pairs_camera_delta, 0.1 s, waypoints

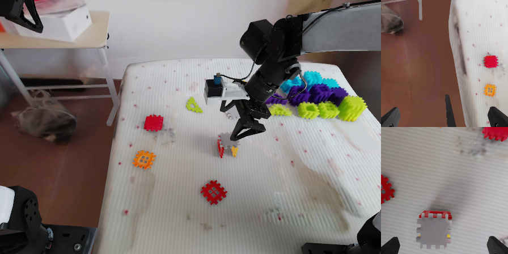R 96 -13 546, -46 63 62, -16 -75 64, 93. L -315 -179 387, 2 24 97, 100 8 -4, 94. Camera 501, 3 -67 -75

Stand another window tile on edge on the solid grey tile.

R: position x=-6 y=+14 z=-22 rotation rx=+0.8 ry=+3.8 rz=-10.0 grip=+1 | L: position x=+0 y=+0 z=+0 grip=+1
